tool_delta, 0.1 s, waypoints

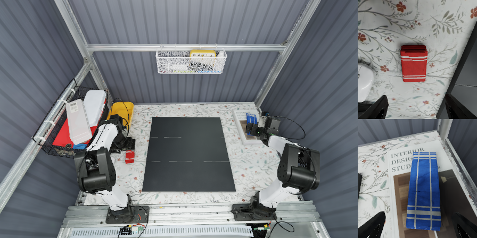R 477 780 562, 10 64 77, 98 7 -18, 89. L -291 794 408, 3 100 2, 99 -3 15, 78. Camera 887, 0 78 63, 100 -1 0

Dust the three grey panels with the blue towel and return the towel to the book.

R533504504496512498501 L505493498505500501501
